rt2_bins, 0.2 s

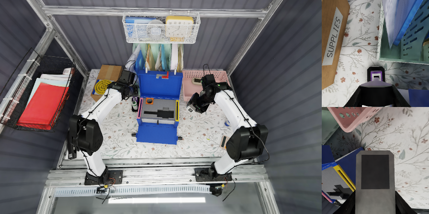R 362 -203 143, 12 34 -93, -55 -76 -35, 50. L 491 165 128, 55 0 -84, 5 -100 3, 42. Camera 1 1 850, 46 -2 -89, -3 -100 1

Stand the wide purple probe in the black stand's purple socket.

0 128 128 128 128 128 128 230 129 127 124 129 128 129 255
